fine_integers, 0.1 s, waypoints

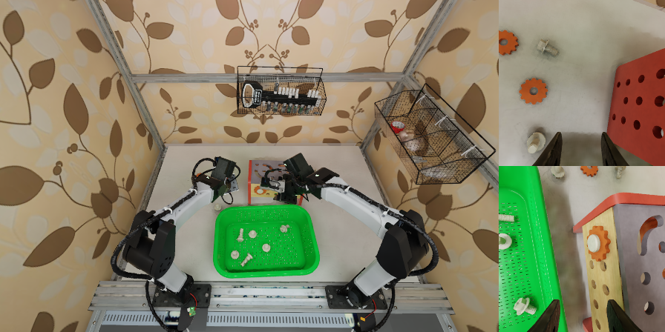R 328 -39 166, 31 45 -84, 95 -14 28, 46. L 393 163 132, 60 -6 -80, 17 -97 20, 39. Camera -112 57 875, 63 2 -77, 1 -100 -1
32789,-3863,16647,-21247,-19730,-8479,4559,39315,16317,13236,28373,3358,9349,3898

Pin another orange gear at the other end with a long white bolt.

30770,-1883,16147,-23535,-16490,-7821,4550,41275,20337,10236,28839,3067,8867,3990
